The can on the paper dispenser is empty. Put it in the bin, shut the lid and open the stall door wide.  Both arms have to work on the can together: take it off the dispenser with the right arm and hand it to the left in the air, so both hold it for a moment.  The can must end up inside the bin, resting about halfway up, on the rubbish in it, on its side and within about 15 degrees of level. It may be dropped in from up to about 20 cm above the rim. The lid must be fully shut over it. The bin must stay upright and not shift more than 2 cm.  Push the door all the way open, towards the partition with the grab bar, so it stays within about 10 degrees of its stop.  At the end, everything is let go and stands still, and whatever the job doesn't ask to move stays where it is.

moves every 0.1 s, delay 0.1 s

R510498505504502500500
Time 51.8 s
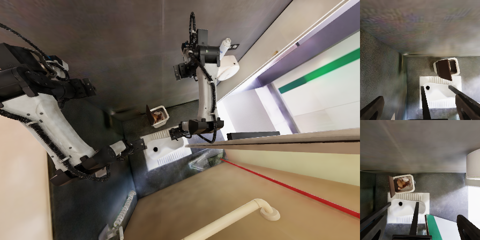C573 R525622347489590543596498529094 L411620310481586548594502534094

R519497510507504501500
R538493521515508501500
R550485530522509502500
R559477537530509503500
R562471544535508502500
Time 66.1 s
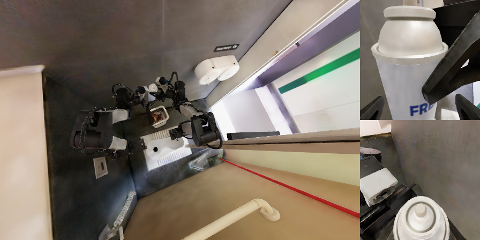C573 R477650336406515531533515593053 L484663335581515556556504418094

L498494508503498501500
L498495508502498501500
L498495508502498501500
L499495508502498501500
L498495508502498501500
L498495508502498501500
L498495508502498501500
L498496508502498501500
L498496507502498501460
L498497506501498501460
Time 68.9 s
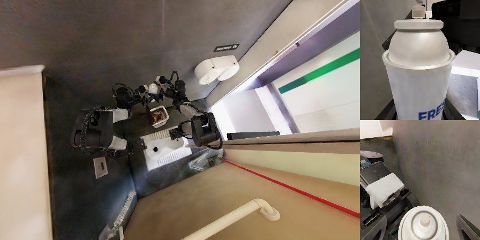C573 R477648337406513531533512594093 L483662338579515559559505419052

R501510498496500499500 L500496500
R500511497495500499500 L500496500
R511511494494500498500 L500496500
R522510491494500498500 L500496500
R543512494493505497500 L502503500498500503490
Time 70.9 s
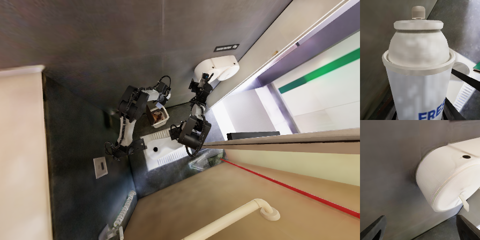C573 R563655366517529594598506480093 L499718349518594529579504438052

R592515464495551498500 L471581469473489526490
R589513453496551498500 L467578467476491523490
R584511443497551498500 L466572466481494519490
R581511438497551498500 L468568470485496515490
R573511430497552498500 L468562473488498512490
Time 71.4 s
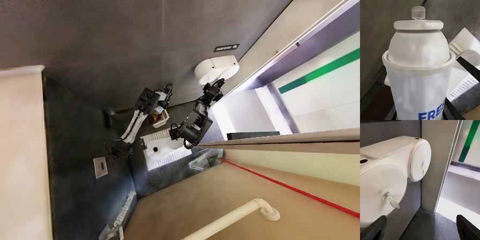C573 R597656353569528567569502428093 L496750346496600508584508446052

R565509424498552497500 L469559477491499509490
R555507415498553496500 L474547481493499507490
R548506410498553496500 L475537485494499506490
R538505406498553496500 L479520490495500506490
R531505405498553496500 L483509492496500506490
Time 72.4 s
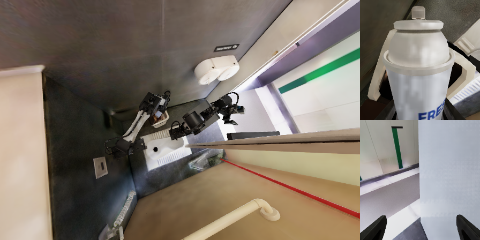C573 R629651293589513456456503410093 L491771343493600505584509447052

R489509448496531500500 L482504484493501507490
R490511467496520503500 L482504484493501507490
R491513480496513505500 L482504484493501507490
R492515487496508506500 L482504484492501507490
R493516490495506507500 L482504483492501507490
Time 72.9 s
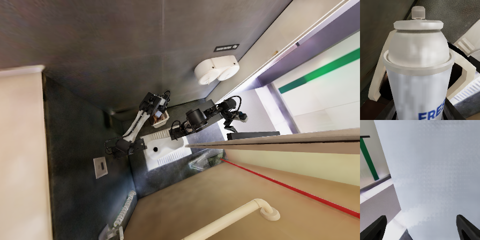C573 R628649279575509434434509426093 L491771343493600505584509447052

R493517490494506508500 L483504483492501506490
R493517491494505508500 L482504481492501506490
R493518491494505508500 L482504481492501506490
R494518491494505508500 L482504481492501506490
R494518491494505508500 L482504481492501506490
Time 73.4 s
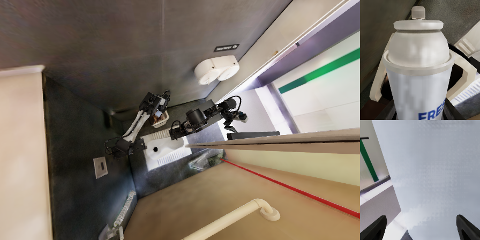C573 R628648279574508434433510426093 L491771344493600506584509447052

R493519491494505509500 L483504481492501506490
R493519491494505509500 L484504480492501506490
R493520491494505509500 L486504481492501505490
R493520491494505509500 L489504482493501505490
R494520491494505509500 L489504482493501504490
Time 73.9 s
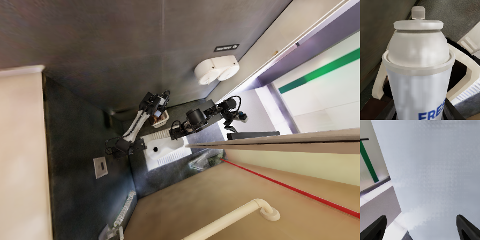C573 R628648279574508433433510427093 L490771343491599505584510447052

R494520491494504509500 L490504483493501504490
R494520492494504509500 L490504483493501504490
R494520492494504509500 L490504482493500504490
R494520492494504510500 L490504483493500504490
R494520492494504510500 L491504484493500504490
R494520492494504510500 L491504484493500504490
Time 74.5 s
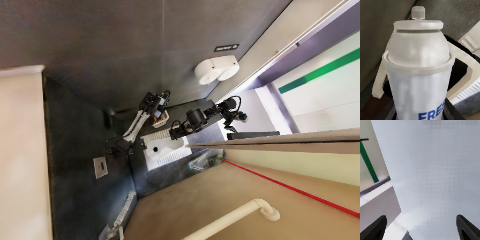C573 R628648279574508433433511427093 L489771343490599504584510447052

R494520492494504510500 L491504484494500503490
R494520492494504510500 L492503486495500503490
R494519492494504510500 L493502487495500503490
R494517493494503509500 L493502487495500503490
R495513495496502506500 L493502487495500503490
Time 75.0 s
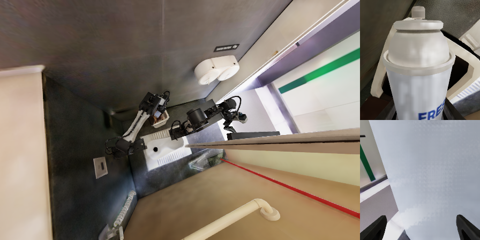C573 R628650278572509432431507428093 L489771342490599503584510447052

R495511496496502505500 L493502488495500503490
R496510497497501505500 L493502487495500503490
R496509497497501505500 L493502488495500503490
R496508497497501504500 L493502488495500503490
R496508497497501504500 L493502488495500503490
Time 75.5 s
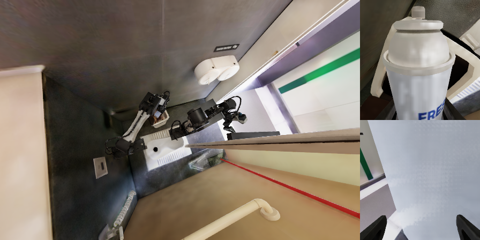C573 R627651277571510431430505429093 L489771342490599503584510447052

R496508497497501504500 L493502489495500503490
R496508497497501504500 L494502489496500502490
R496508497497501504500 L494502489496500502490
R496508497497501504500 L494502490496500502490
R496507498497500504500 L494502490496500502490
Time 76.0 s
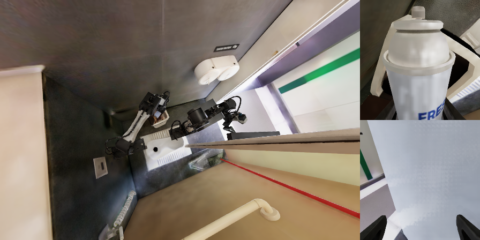C573 R627651277571510430430505429093 L488771341489599503584510447052

R497507498498500503500 L494502490496500502490
R498505499498500503500 L494502490496500502490
R498503499 L494502490496500502490
R498503499 L494502490496500502490
R498503499 L495502491496500502490
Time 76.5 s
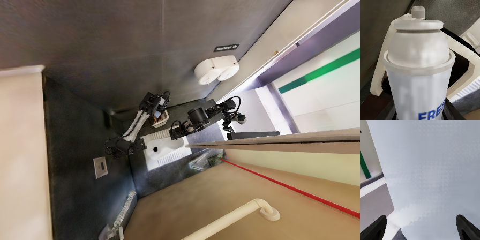C573 R627652277571510430429503429093 L488771341489599501584510447052

R499503499 L496502493497501502490
R499503499 L497502495
R499503499 L499501498
R499503499
R498503499
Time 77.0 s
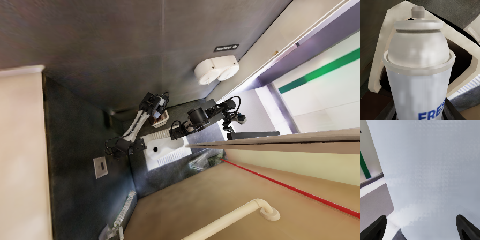C573 R627652277571510430429503429093 L487772339487599499584510446052

R499503500
R499502500
hold
hold
hold
hold
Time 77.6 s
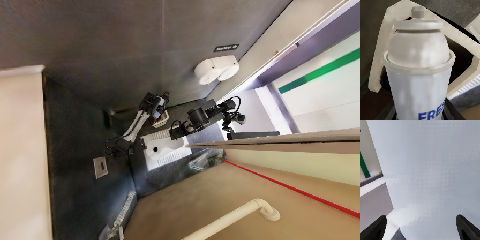C573 R627653277571510430429502429093 L486772338487599498583510446052

L502499502
L502499502
L502499502
L502499502
L502499502
L497504498
L493509495
L489518492
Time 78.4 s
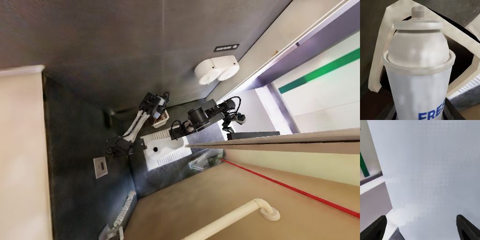C573 R626653277570510430429500429093 L486772338487599498583510446052

L486526490
L487532492
L490533495
L495532501503499498490
L502529510505499497490
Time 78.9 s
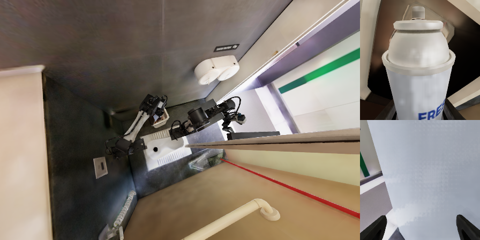C573 R626653277570510430429500429093 L481782332485599495583510445052

L504522514505499497490
L505517514505499497490
L504508512504499498490
L503503510504499498490
L502500509503499498490
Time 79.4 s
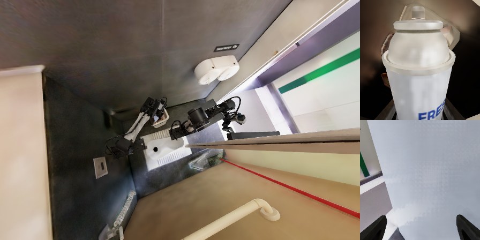C573 R626653277570510430429500429093 L482790333486599496583510445052

L502500508503499498490
L502500508503499498490
L502500508503499498490
L502500508503499498490
L502500508503499498490
L502500508503500498490
L502500507
L503499505
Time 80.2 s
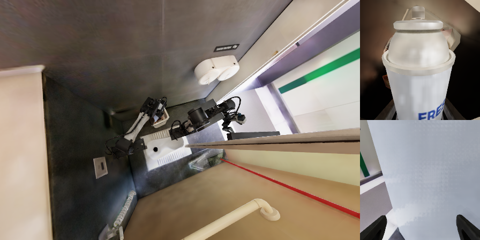C573 R626653277570510430429500429093 L482790334487599498583510446052

L503499503
L502499502
L502499502
L502499502
L502499502
L502499501
L502499501
L502499501
L502499501
L502499501
L502499501
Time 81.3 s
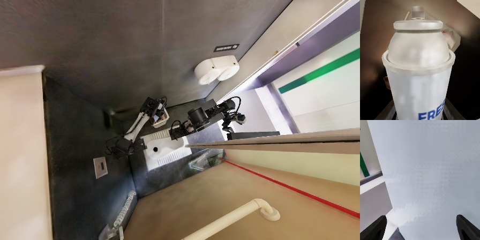C573 R626653277570510430429500429093 L482791335487599499583510446052

hold
hold
hold
L501499500500500500524
L501499500500500500524
L501499500500500500521
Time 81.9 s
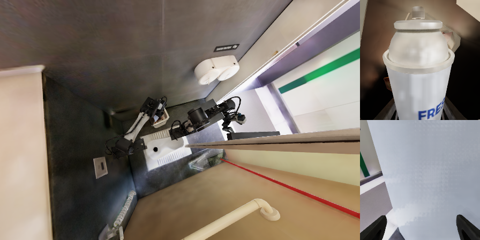C573 R626653277570510430429500429093 L482791335487599499583510446064

hold
hold
hold
hold
hold
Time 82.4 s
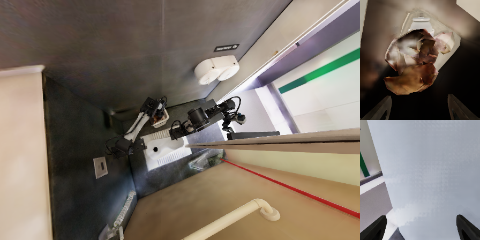C573 R626653277570510430429500429093 L482791335487599499583510446075

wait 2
L502488501
L504477502
L507454504
L513432514
L515412519504499498500
L515404517504499498500
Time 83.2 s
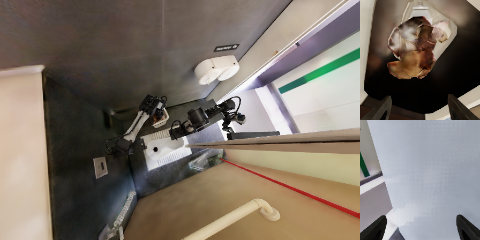C573 R626653277570510430429500429093 L481780333486599497583510445075

R500500493500503500500 L509404504
R500500487500507500500 L502410492
R500500476500512500500 L492415481496498502500
R500500467500516500500 L485418476496498502500
R501499459501514499500 L467434468496498502500
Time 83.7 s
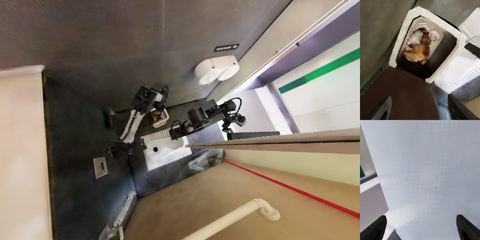C573 R626653272566510426425500434093 L484743337489599502583511445075

R502499455501511499500 L452449463496499502500
R503500452501507499500 L438472459496499502500
R502500444501506499500 L431488462
R502500440500504499500 L443510473
R503500443 L456525485504503499500
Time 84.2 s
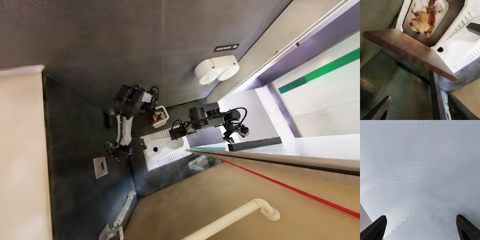C573 R624654250553512416415499447093 L460728317487599493586508449075

R509496450500499498500 L480539502506504499500
R516495455500496497500 L494549509506504499500
R522495458500494497500 L512546515504504500500
R528495456499494497500 L523534520503503500500
R533491457499494495500 L534517531506502499500
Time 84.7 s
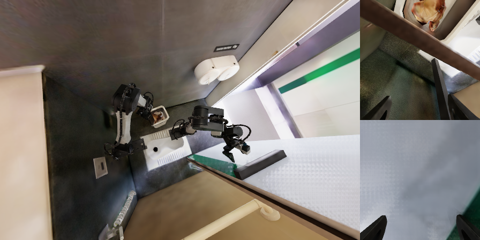C573 R623656229546514412412498453093 L456742315487599494584508447075

R535489456498494494500 L538509531506500499500
R534489460498494495500 L535511522502498500500
R533490465498494495500 L532516514498496501500
R528490475498494495500 L530522507495496502500
R524491481498494496500 L529524503494496502500
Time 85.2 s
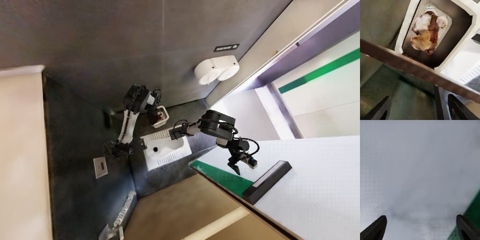C573 R630656212545515412411499454093 L471746331489599505582511444075

R513492497498495496500 L529504491494496502500
R505492510498496496500 L529482482494496502500
R494494526498496497500 L526461474494496502500
R484493537498497497500 L526444476497496501500
R484486537497498495500 L521442484499496500500
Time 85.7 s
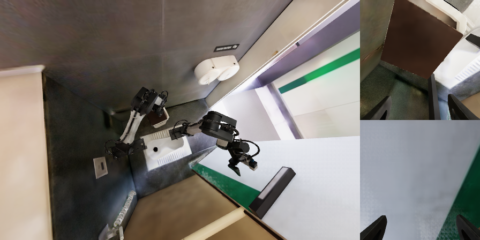C573 R630658213548517414413498451093 L483745328487599501582511443075

R486482528497500493500 L515452485499496500500
R492486513498502494500 L506474486497496501500
R496490505498502495500 L498490483494496502500
R500491501499502495500 L495496484494496502500
R501492501499501495500 L497497487496497501500
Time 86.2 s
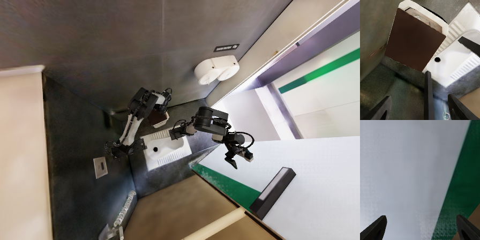C573 R625656222550515414414498450093 L489732327487599503582512444075

R502492501499500495500 L498497490496497500500
R502492502499500495500 L499496491497497500500
R503492502499500495500 L500496492497498500500
R503492502499500495500 L499496492497498500500
R503492502499499495500 L499496492497498500500
R503492502499499495500 L500496492497498500500
R503492502499499495500 L500496492497498500500
R503492502499499495500 L499496492497498500500
R503492502499499495500 L500496492497498500500
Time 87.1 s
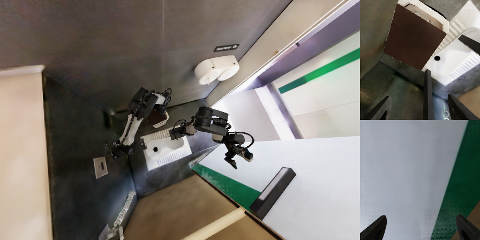C573 R625656222549514414413498451093 L488732326487599502583512445075

R503493502499499495500 L500496492497498500500
R503494502500499496500 L500496492497498500500
R502497502 L500496492497498500500
R502498502 L500496492497498500500
R502499502 L500496494
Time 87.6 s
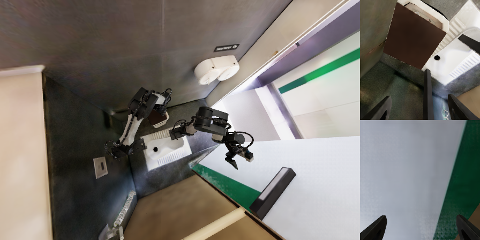C573 R625654222549512414413500450093 L488732325486599500583512445075

R502499502 L500496496
R502498501 L501497498
R502498501 L501497499
R502499501 L501497500
R502498501 L501497500
R502498501 L501497500
R502499501 L501497500
R502499501 L501497500
R502498501 L501497500
R502499501 L501497500
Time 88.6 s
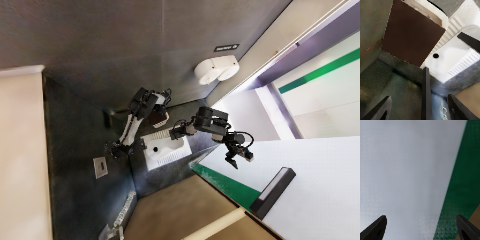C573 R625654222549512414413500450093 L488731324486599499583511446075

R502499501 L501498500
R502498501
R502499501
R502499501
R502499501
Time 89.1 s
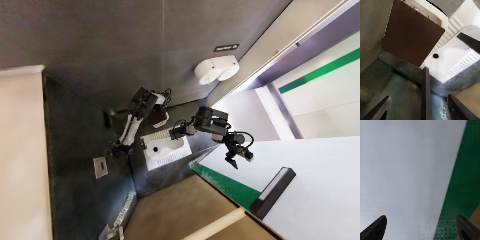C573 R625654222549512414413500450093 L488731324487599499584511446075

R502499501
R502499501
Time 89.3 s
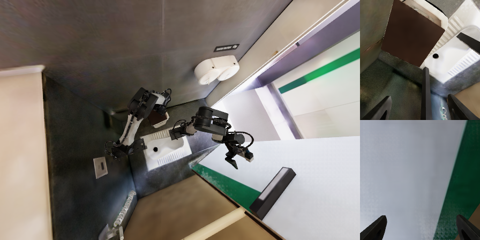C573 R625654222549512414413500450093 L488731324487599499584511446075

done
